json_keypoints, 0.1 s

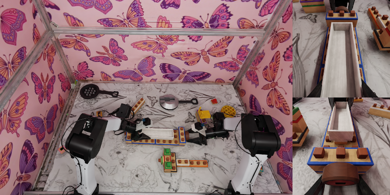R 315 -172 30, 5 90 -43, 100 -4 3, 51. L 322 49 45, -2 -84 -54, -100 3 -1, 52. Camera -116 71 879, 64 -1 -77, 0 -100 1
{"right": {"points": [308.7, -279.9, 81.5, 279.3, -170.2, 29.1, 349.8, -172.9, 31.5]}, "left": {"points": [324.5, 150.1, 108.9, 286.2, 50.0, 44.2, 358.0, 47.7, 45.1]}}

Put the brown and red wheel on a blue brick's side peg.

{"right": {"points": [315.3, -265.4, 79.1, 282.9, -153.2, 39.7, 339.1, -150.7, 40.7]}, "left": {"points": [321.3, 132.3, 117.0, 284.4, 29.1, 60.4, 341.5, 23.3, 62.8]}}
